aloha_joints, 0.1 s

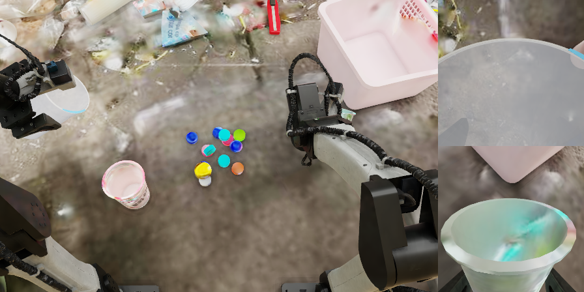R joints 10 96 54 -26 37 25, 364 -266 76, 41 -53 -74, -47 -82 33, 68. L joints 27 106 110 -87 24 98, 352 330 229, 28 -32 -91, -93 -33 -17, 82. Camera -6 6 817, 41 -1 -91, -1 -100 0
[0.465, 1.848, 1.918, -1.521, 0.420, 1.703, 0.87, 0.181, 1.674, 0.951, -0.446, 0.641, 0.445, 0.72]

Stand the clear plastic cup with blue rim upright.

[0.425, 1.881, 2.052, -1.475, 0.758, 1.487, 0.86, 0.276, 1.646, 0.775, 0.132, 0.876, 0.499, 0.70]
